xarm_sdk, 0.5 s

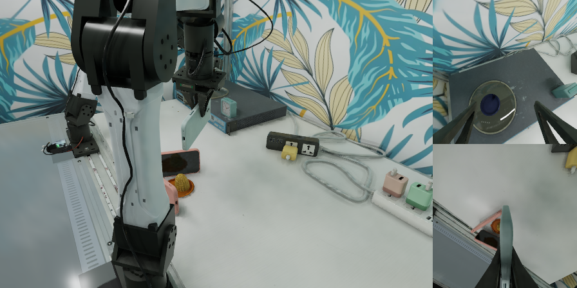R 228 -83 198, 8 16 -98, 62 -78 -8, 12. L 532 376 199, 70 -35 -62, -42 -90 4, 89. Camera -59 -598 432, 48 74 -48, 84 -54 0
right.set_servo_cartesian([228.0, -83.3, 198.1, -175.4, -9.1, 37.5])
right.set_gripper_position(106)
left.set_servo_cartesian([531.6, 375.6, 198.6, 176.5, -51.3, -22.4])
left.set_gripper_position(810)

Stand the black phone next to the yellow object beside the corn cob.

right.set_servo_cartesian([214.5, -113.0, 169.6, -179.6, -1.1, 41.0])
right.set_gripper_position(0)
left.set_servo_cartesian([544.7, 396.7, 156.3, 177.8, -45.4, -22.4])
left.set_gripper_position(804)
